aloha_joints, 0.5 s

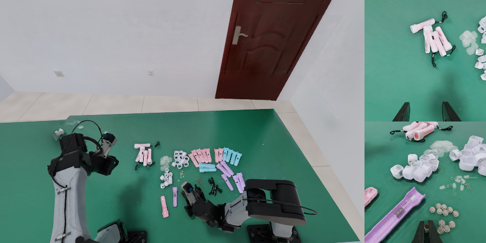R joints 78 110 28 50 34 18, 173 50 17, 69 58 -43, 65 -76 1, 6. L joints 23 63 62 -63 23 38, 254 347 198, 52 -20 -83, -35 -94 0, 39. Camera -93 70 807, 68 -3 -73, -5 -100 0
[0.410, 1.104, 1.084, -1.095, 0.401, 0.670, 0.42, 1.359, 1.912, 0.494, 0.875, 0.585, 0.311, 0.07]

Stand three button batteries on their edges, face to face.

[0.410, 1.104, 1.084, -1.095, 0.401, 0.670, 0.43, 1.356, 1.920, 0.492, 0.885, 0.576, 0.302, 0.23]
